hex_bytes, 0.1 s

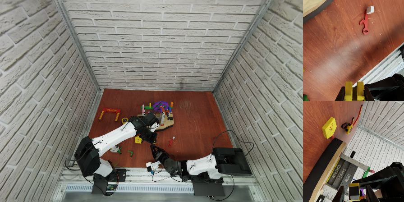R 24 783 247, -61 22 76, -47 -88 -12, 31. L 23 769 283, 40 91 -6, 78 -38 -49, 24. Camera 915, 1 79 62, 100 -2 0

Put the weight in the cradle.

800800800800800800AAA800800800800800800FFF
